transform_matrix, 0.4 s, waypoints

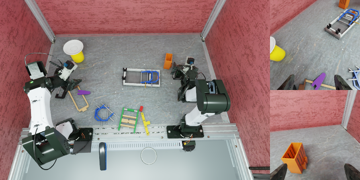R 377 -326 125, 98 -8 -17, -9 -99 -7, 99. L 256 272 212, 62 -53 -58, -72 -67 -17, 65. Camera -195 -17 917, 46 -2 -89, -3 -100 0
right matrix: 0.167 -0.090 0.982 0.377 -0.086 -0.993 -0.077 -0.326 0.982 -0.071 -0.173 0.125; gripper: 0.099
left matrix: 0.300 -0.723 0.623 0.256 -0.521 -0.671 -0.528 0.272 0.799 -0.166 -0.578 0.212; gripper: 0.065

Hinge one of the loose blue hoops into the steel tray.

left matrix: -0.007 -0.942 0.334 0.198 -0.844 -0.174 -0.508 0.237 0.536 -0.286 -0.794 0.168; gripper: 0.017
